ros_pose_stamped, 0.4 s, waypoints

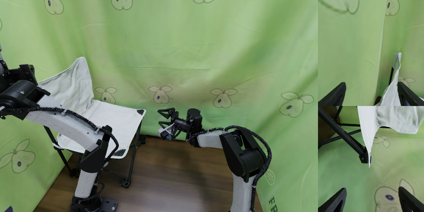R 378 78 240, 30 96 -1, -6 3 100, 79. L 121 486 581, 89 46 0, 46 -89 1, 78. Camera -262 -47 799, 79 16 -60, 20 -98 0
right_pose: {position: {x: 0.3777, y: 0.0783, z: 0.2402}, orientation: {x: 0.082, y: 0.706, z: 0.692, w: 0.129}}
right_gripper: {position: 0.0788}
left_pose: {position: {x: 0.1209, y: 0.4862, z: 0.5810}, orientation: {x: -0.688, y: -0.171, z: -0.687, w: 0.162}}
left_gripper: {position: 0.0776}

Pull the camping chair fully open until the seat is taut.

right_pose: {position: {x: 0.3780, y: 0.0791, z: 0.2357}, orientation: {x: 0.089, y: 0.713, z: 0.684, w: 0.121}}
right_gripper: {position: 0.0784}
left_pose: {position: {x: 0.1222, y: 0.4832, z: 0.5825}, orientation: {x: -0.687, y: -0.165, z: -0.689, w: 0.163}}
left_gripper: {position: 0.0783}
